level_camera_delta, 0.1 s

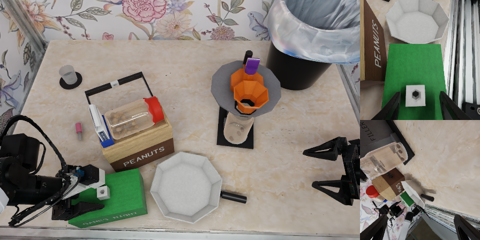R 306 589 206, -73 62 29, 35 70 -62, 92. L -207 598 152, 69 72 10, 18 -3 -98, 55. Camera 710, -2 86 51, 100 2 0

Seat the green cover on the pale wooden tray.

R500500500500500500501 L504506508504497501499
